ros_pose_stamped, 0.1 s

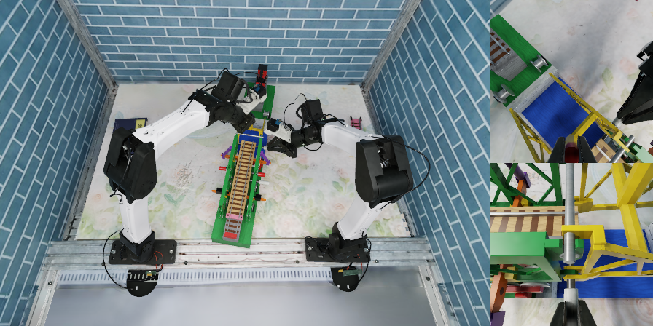R 338 -103 108, 13 76 -64, 98 -18 -1, 11. L 390 -32 189, 38 -55 -75, -82 -57 0, 12. Camera -171 13 890, 49 -3 -87, -1 -100 2
right_pose: {position: {x: 0.3377, y: -0.1035, z: 0.1079}, orientation: {x: -0.697, y: -0.577, z: -0.323, w: 0.276}}
right_gripper: {position: 0.0115}
left_pose: {position: {x: 0.3901, y: -0.0316, z: 0.1892}, orientation: {x: 0.827, y: -0.436, z: 0.315, w: 0.165}}
left_gripper: {position: 0.0120}

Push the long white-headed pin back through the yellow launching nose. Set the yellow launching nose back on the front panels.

right_pose: {position: {x: 0.3387, y: -0.1055, z: 0.1071}, orientation: {x: -0.698, y: -0.577, z: -0.322, w: 0.276}}
right_gripper: {position: 0.0307}
left_pose: {position: {x: 0.3885, y: -0.0330, z: 0.1890}, orientation: {x: 0.826, y: -0.438, z: 0.314, w: 0.165}}
left_gripper: {position: 0.0308}
